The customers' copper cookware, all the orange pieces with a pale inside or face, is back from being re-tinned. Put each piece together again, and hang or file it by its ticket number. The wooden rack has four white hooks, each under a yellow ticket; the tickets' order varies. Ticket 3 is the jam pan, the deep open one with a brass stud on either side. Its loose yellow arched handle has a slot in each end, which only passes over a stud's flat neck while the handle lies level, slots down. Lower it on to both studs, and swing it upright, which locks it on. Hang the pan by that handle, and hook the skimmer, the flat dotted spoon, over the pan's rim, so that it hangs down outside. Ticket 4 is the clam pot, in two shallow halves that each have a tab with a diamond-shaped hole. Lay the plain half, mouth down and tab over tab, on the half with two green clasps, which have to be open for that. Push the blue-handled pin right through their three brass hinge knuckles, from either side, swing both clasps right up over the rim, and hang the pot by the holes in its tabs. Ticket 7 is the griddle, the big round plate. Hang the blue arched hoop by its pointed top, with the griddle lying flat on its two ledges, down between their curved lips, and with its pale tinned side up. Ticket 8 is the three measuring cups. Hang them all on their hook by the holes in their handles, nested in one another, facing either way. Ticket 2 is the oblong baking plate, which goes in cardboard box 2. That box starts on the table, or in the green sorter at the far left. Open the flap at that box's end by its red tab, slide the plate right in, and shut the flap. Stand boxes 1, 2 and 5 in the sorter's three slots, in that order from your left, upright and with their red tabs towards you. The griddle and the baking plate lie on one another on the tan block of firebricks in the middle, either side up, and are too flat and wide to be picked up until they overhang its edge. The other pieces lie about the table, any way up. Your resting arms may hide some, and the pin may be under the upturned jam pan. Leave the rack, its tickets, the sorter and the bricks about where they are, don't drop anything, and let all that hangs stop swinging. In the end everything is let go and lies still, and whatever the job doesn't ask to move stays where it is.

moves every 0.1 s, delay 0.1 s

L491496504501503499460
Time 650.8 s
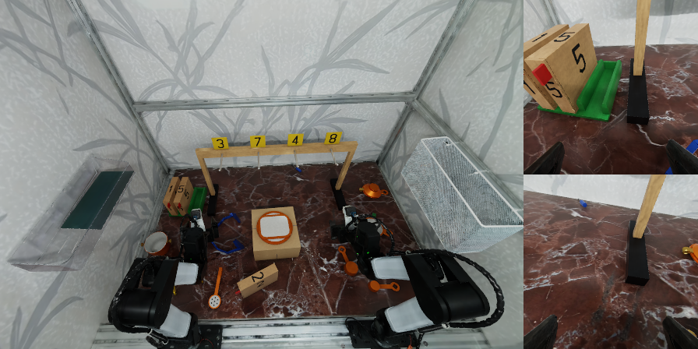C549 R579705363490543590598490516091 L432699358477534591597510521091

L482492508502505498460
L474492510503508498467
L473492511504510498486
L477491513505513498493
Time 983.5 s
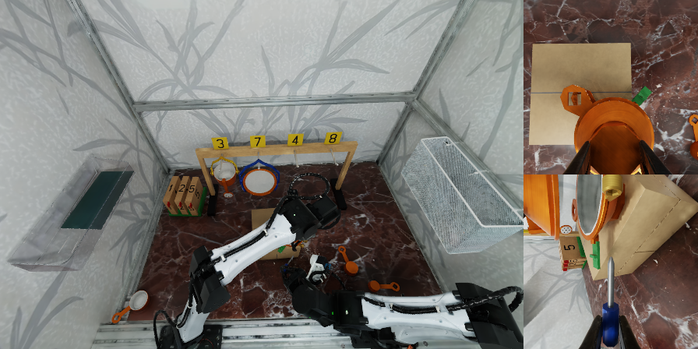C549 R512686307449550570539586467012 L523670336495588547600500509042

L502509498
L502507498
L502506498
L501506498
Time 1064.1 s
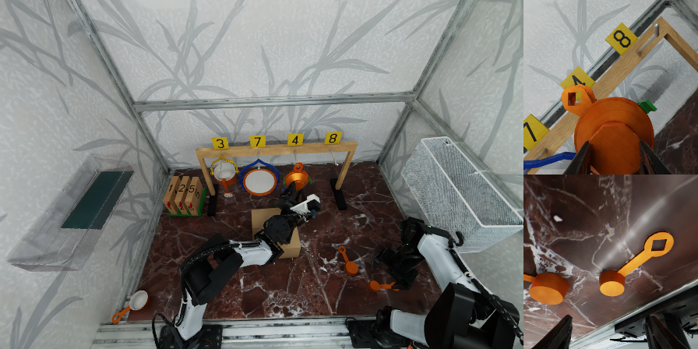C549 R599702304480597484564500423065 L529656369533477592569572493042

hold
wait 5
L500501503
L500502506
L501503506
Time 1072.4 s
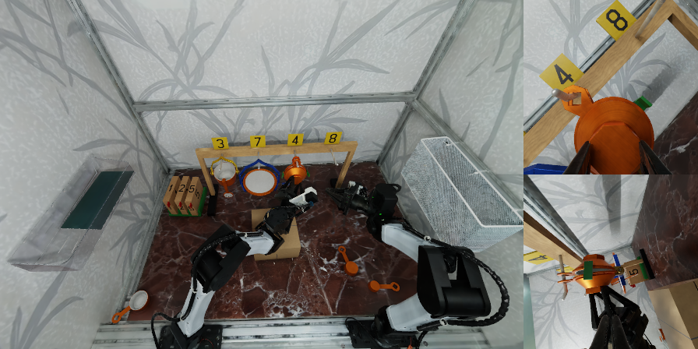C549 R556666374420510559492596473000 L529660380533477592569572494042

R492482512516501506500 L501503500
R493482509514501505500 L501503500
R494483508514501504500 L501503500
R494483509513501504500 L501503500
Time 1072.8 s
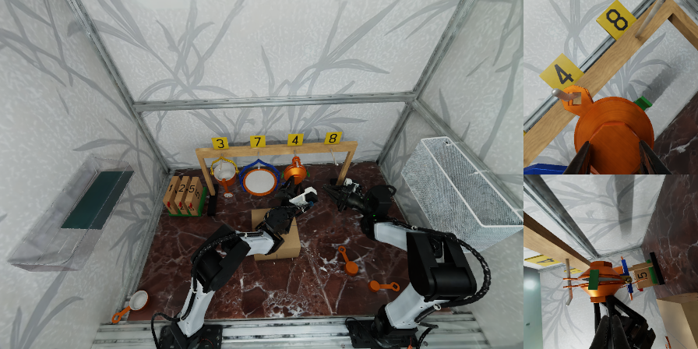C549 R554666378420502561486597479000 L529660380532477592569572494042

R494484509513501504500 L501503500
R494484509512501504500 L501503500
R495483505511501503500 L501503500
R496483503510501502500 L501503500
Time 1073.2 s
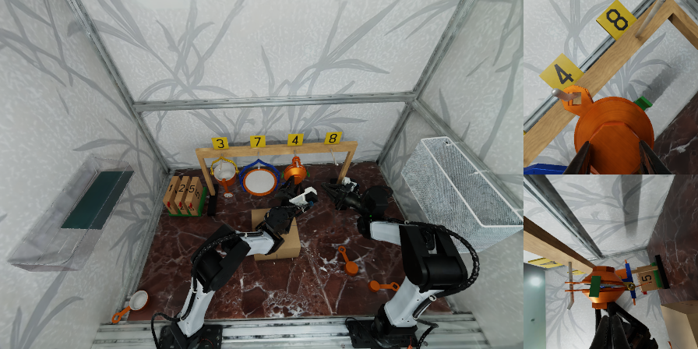C549 R553667380421498561483597482000 L529660380532477592569572494042

R497483501509500501500 L501503499
R496485501508500501500 L501503500
R496486500508500501500 L501503500
R496487500508500501500 L500503500
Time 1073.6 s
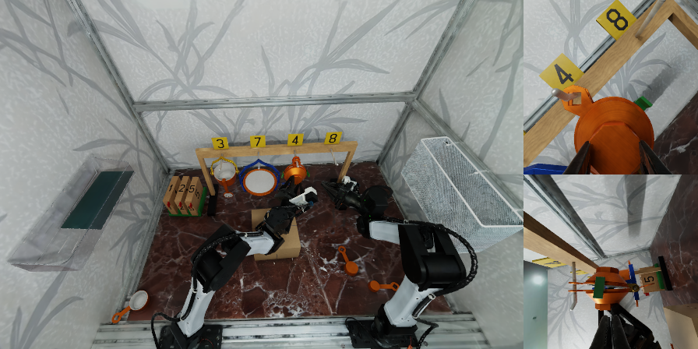C549 R553665380421496561483597485000 L529660380532477592569572494042

R497489500507500501500 L501503500
R499492500505500500500 L501503500
R500495500 L501503500
R500497500 L500502500
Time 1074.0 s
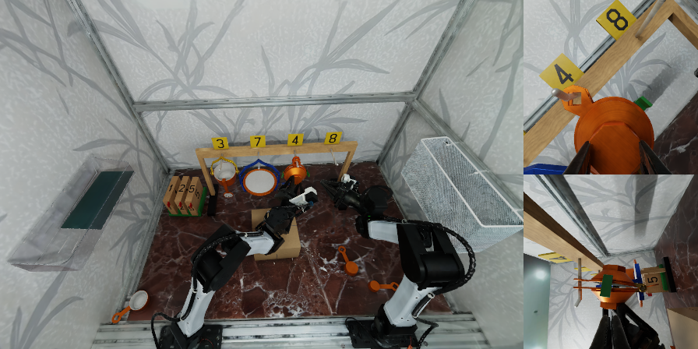C549 R553663380421492561482598490000 L529660380532477592569572494042

L500503500
L500503500
L500503500
L500502500
L500502502
L500502505
L500502507
L500502509
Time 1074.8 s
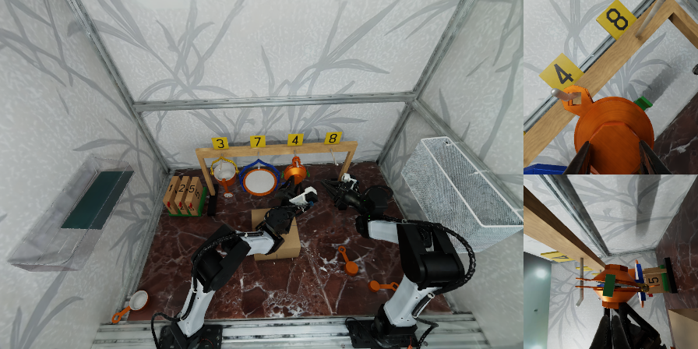C549 R553663380421491561482598491000 L529660380532476592569572494042

L500502510
L499501510
L499501509
L499501507
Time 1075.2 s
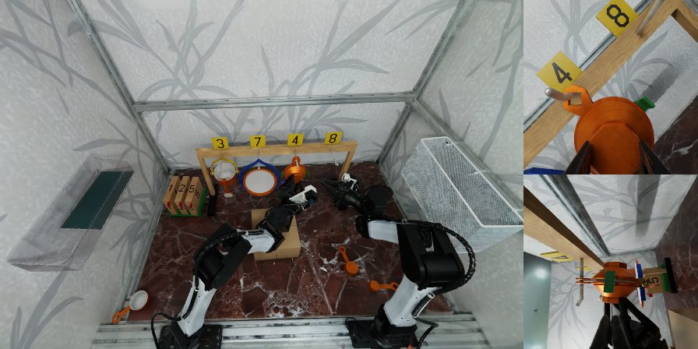C549 R553663381421491561482598490000 L529660382532476592569572495042

L500501505
L500501504
L500501504
L500501503
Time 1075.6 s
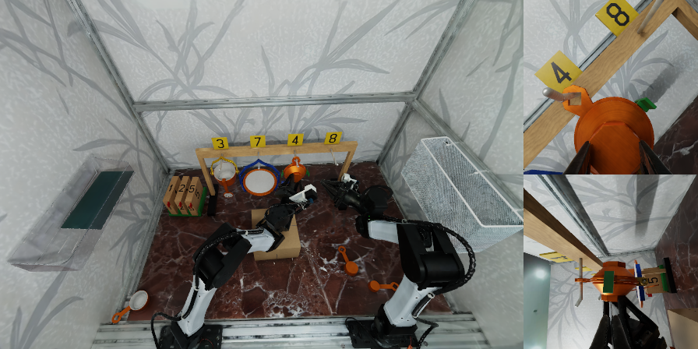C549 R553663381421492561482598490000 L529660383532477592569572494042

L500501502
L500501502
hold
hold
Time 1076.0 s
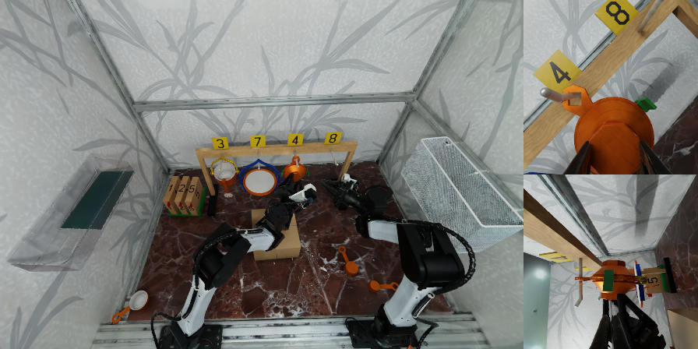C549 R553663381421492561482598490000 L528660383532477592569572494042

hold
hold
R495496508
R489493517
R485493522
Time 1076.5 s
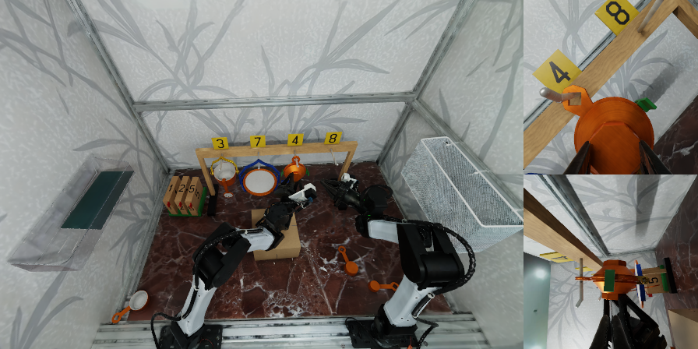C549 R551660382421491560482598492000 L528660384532477592569572494042

R485503523
R491515517495501499500
R492519515494502499500
R492516512495502499500
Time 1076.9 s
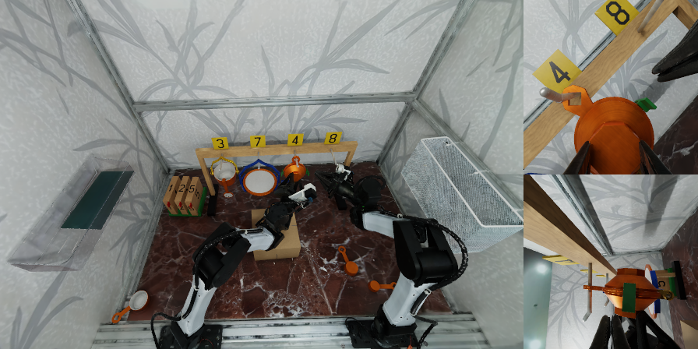C549 R546657387420490559483598494000 L528660384532477592569572494042

R492513511497501500500
R493513508497501500500
R494514505497501500500
R495513503497501500500
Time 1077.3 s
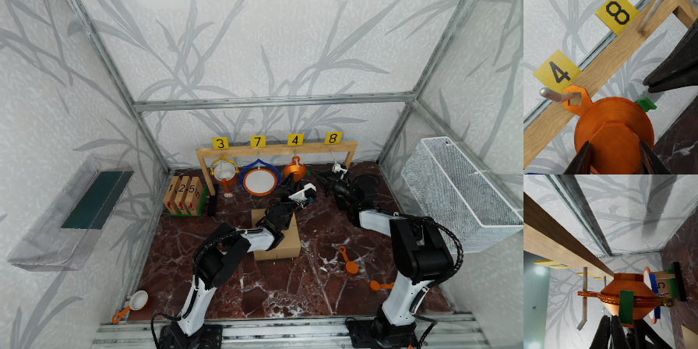C549 R544657388420490560483598493000 L528660384532477592569572494042

R493512502497501500500
R493512502497501500500
R494512502497501500500
R497512502497501499500
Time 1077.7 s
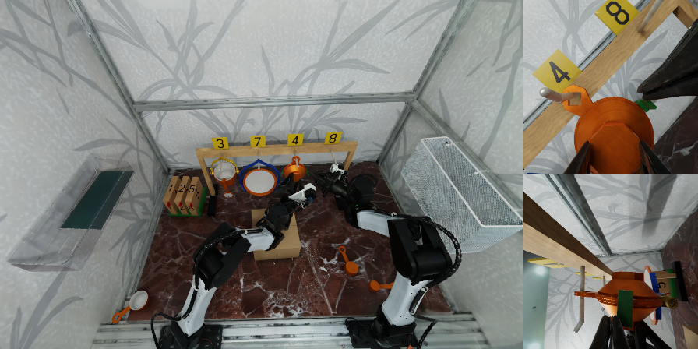C549 R541657388420490559482598493000 L528660384532477592569572494042

R500512503497502499500
R501512503497502499500
R501512502497501500500
R500512502497501500500
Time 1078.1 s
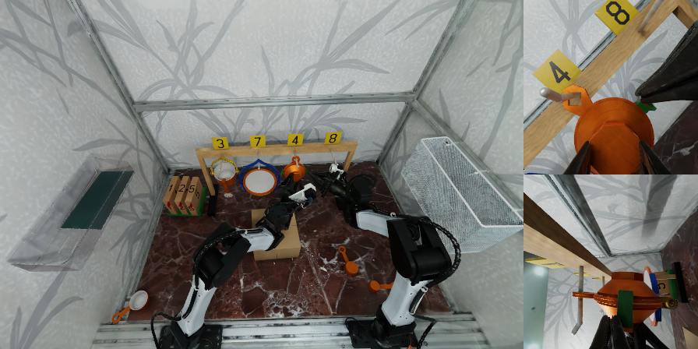C549 R541658388421490560483598494000 L528660384532477592569572494042

R500511501497500500500
R500511501497500500500
R500511501497500500500
R500511501497500500500
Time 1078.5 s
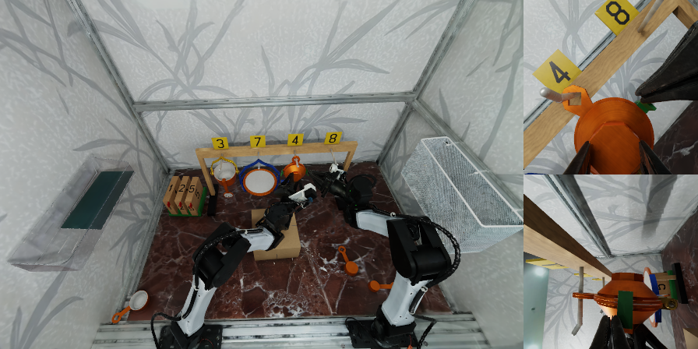C549 R541658388421490560483598494000 L528660384532477592569572494042

R500510500497500500500
R500510500496500500500
R500510500496500500500
R500510500496500500500
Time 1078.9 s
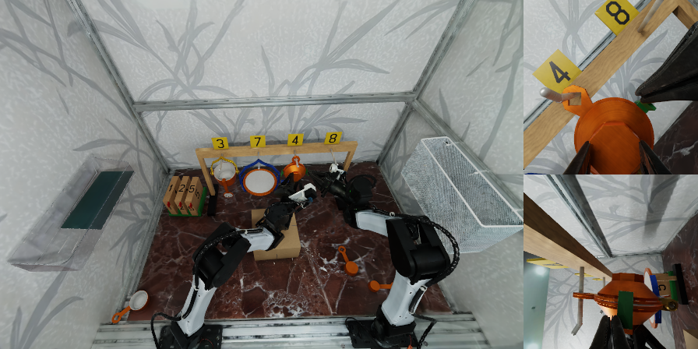C549 R541658388421489560483598495000 L528660384532477592569572494042

R500510500496500500500
R499510500496499499500
R499509500496499499500
R499509500496499499500
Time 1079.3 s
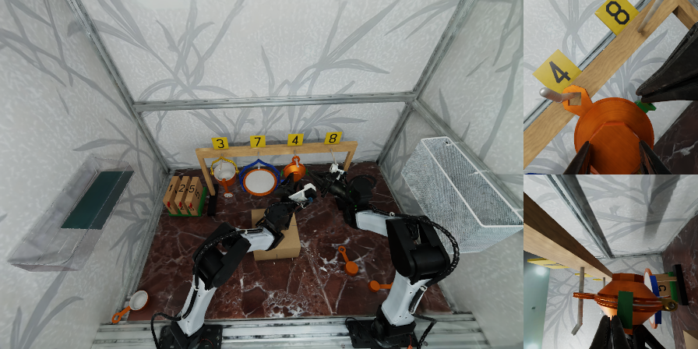C549 R541658388421489561482598495000 L528660384532477592569572494042

R499508500496499500500
R499508500496499500500
R499508500496499500500
R499507500497500499500
R500507500497500499500
R500507500497500499500
R500507500497500499500
R500507500497500499500
R500507500
R500507500
R500507500
R500507500
R500506500
R504507501
R507508502
R510508503
R509509502
R507511504497499500500
R505513505497498501500
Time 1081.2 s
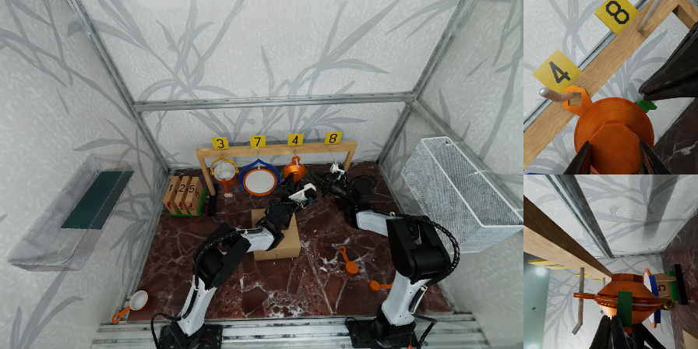C549 R542658389421489561482598495000 L528660384532477592569572494042

R504514507497498501500
R504514507496498501500
R504514506495499500500
R503515506495500500500
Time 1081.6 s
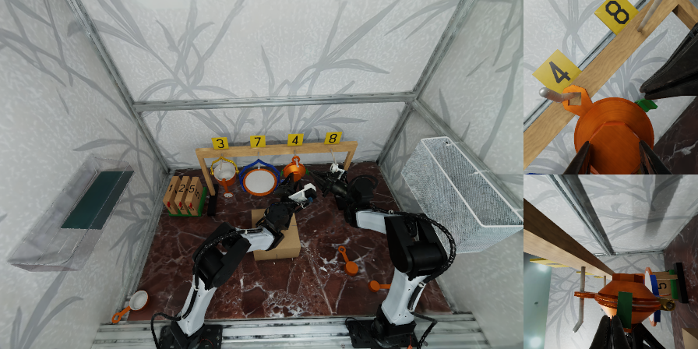C549 R542658389419487558481598496000 L528660384532477592569573494042

R504514506494501500500
R504514506494501500500
R504514506494501499500
R504515506494501499500
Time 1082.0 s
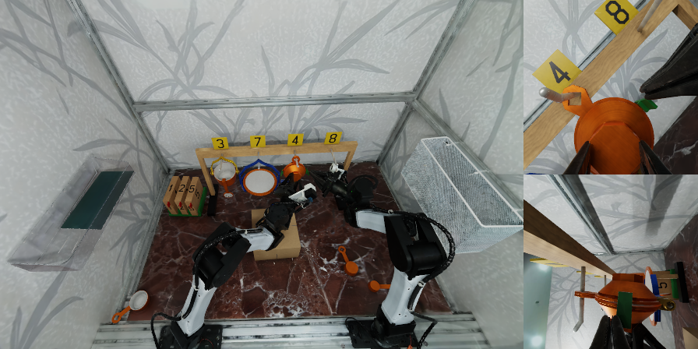C549 R542658389419486558481598497000 L528660384532477592569572494042

R504515506494501499500
R504515506494501499500
R504514506495501499500
R504515506494501499500
R504514506494501499500
R504514506494501499500
R504514506495502499500
R501515504494501499500
R498515503494501499500
R499516503494501499500
R498516501494501499500
R496517500494501499500
R494518499494501499500
R492518498494501499500
R492518498494501499500
R494519498493500499500
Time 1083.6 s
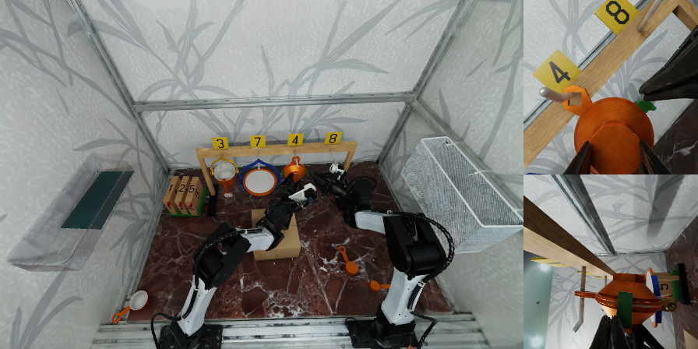C549 R542658389421485559480598498000 L528660384532477592569572494042

R494518499493499498500
R494518499493499498500
R494518499493499498500
R494518499493499498500
R494519499493499498500
R494518499493499498500
R494518499493499498500
R494518499493499498500
R494519499493499498500
R494518499493499498500
R494518499493499498500
R498517500492499498500
R501515500492499498500
R503514501492500497500
R503514501492500497500
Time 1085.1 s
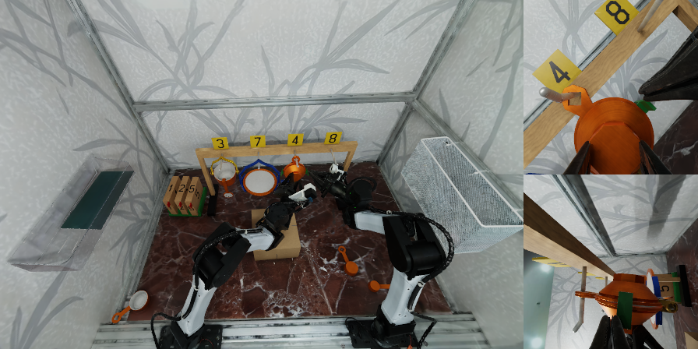C549 R542658389421485560480598498000 L528660384532477592569572494042

R507512502492500497500
R511509503493500497500
R509510502493500497500
R507511502494500497500
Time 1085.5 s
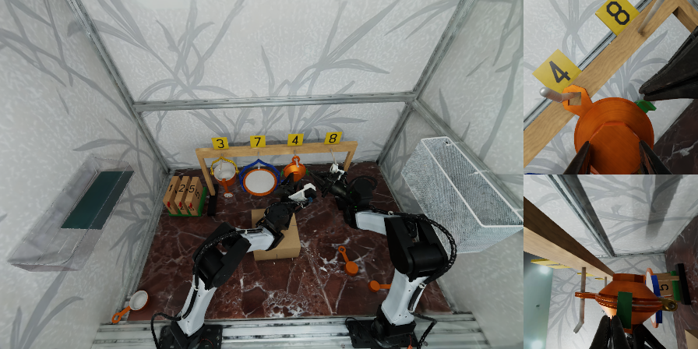C549 R543658389421487560480598495000 L529660384533477592570571493042

R505510502495501497500
R504484501507501499500 L499501500502498504490
R505457501517501500500 L499501500502498505490
R505448502522501500500 L499501500502498505490
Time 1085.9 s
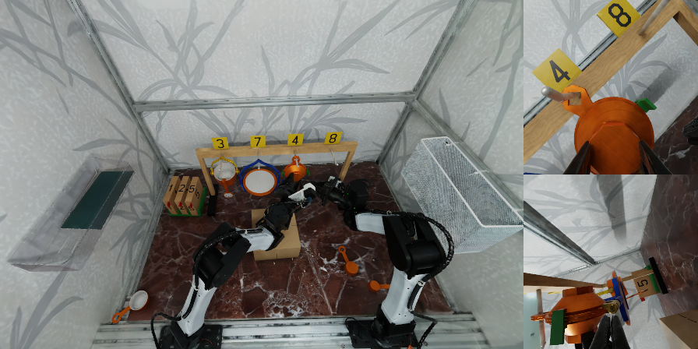C549 R543675389420506560484594470000 L529660383533477591571570492042

R504446502523501501500 L499501500501498504490
R504446502523501501500 L500501500501499503490
R504448501522501501500
R503453500519501501500
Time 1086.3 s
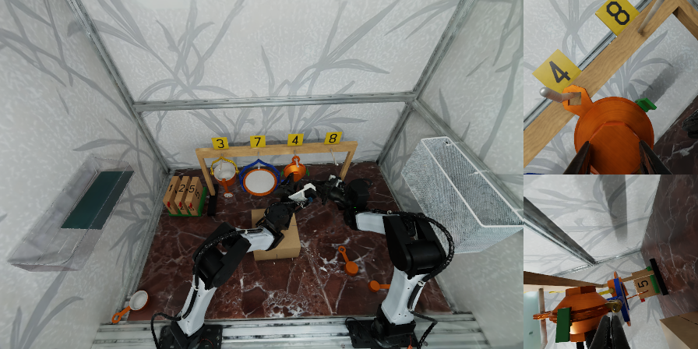C549 R543671390421502561484596476000 L528660384532477592569572494042

R502464498515500501500
R500478499510500501500
R500491499506500501500
hold
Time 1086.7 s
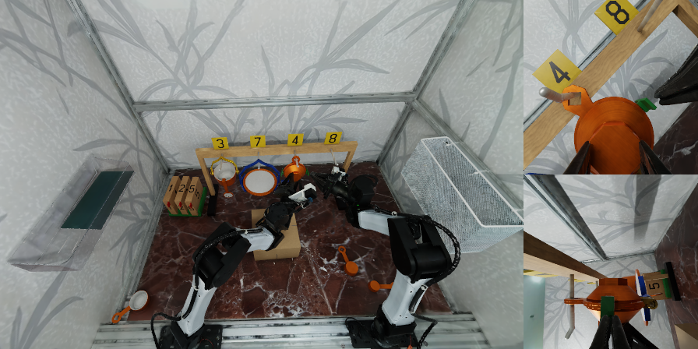C549 R544661389421494561483598489000 L528660384532477592569572494042

hold
R500505501
R500506501
R500507501
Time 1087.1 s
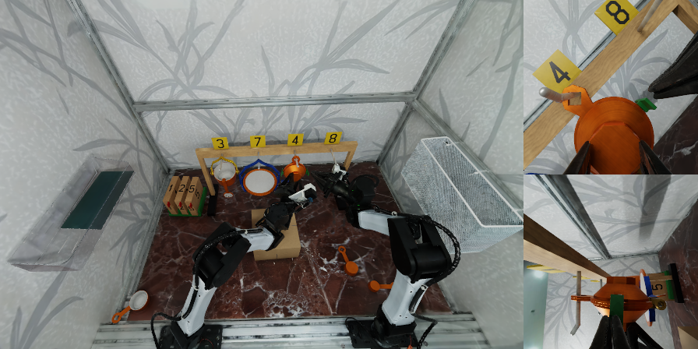C549 R544660389421491561483598492000 L528660384532477592569572494042

R500507501497500500500
R499507501497500500500
R500507501
R500507501
R499507501
R498508501496500500500
R496509501496499500500
R497508500497499500500
R498505500
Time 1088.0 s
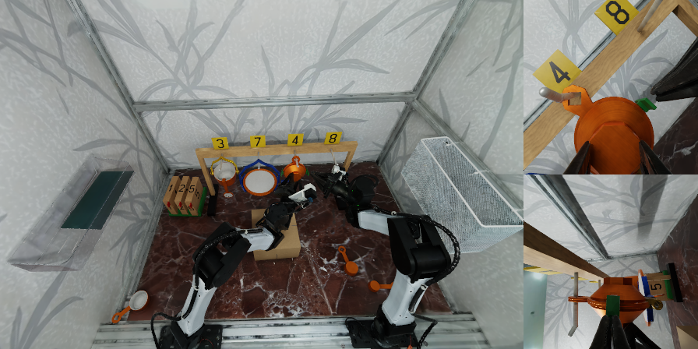C549 R544661389421493561483598490000 L528660384532477592569572494042

R498503500
R498502500
R499502500
hold
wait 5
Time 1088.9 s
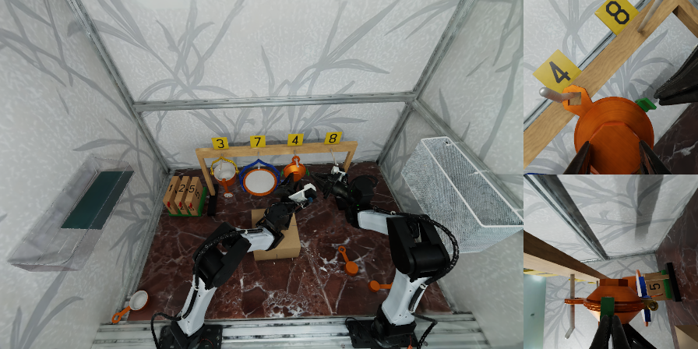C549 R544662390421493561483598489000 L528660384532477592569572494042

hold
R497499500
R494498499
R493498499
R491497499
R491496500
R493496500
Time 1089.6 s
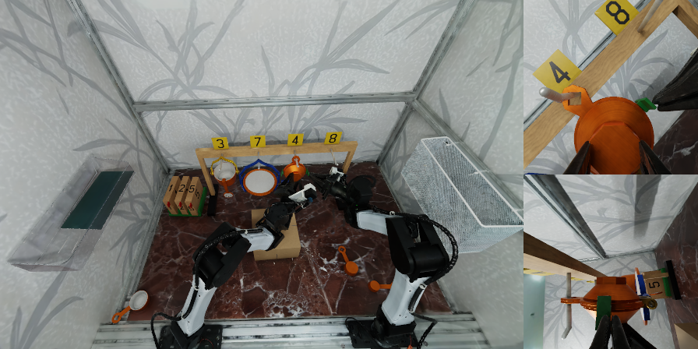C549 R542663389420494560483598487000 L528660384532477592569572494042

R493495501
R494495501
R496495501
R497495501
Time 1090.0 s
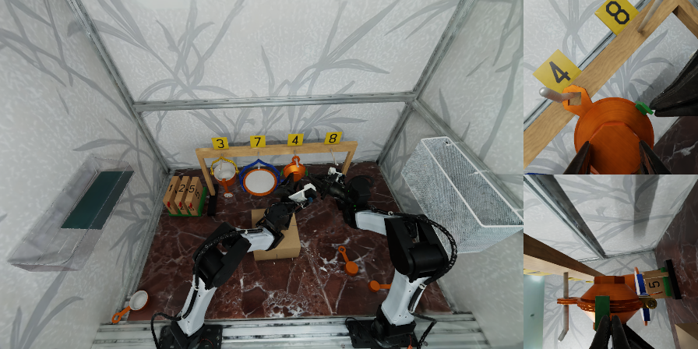C549 R541663389420494560483598487000 L528660384532477592569572494042

R497495501
R497494501
R497495501
R497494500
R497494500
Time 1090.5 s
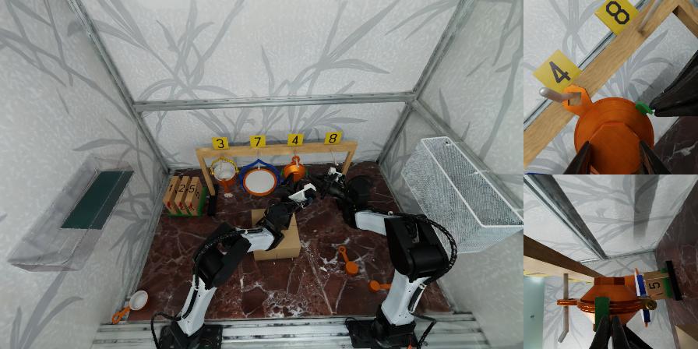C549 R541663389421495561483598487000 L528660384532477592569572494042

R497495499
R497495499
R497495498
R497495498
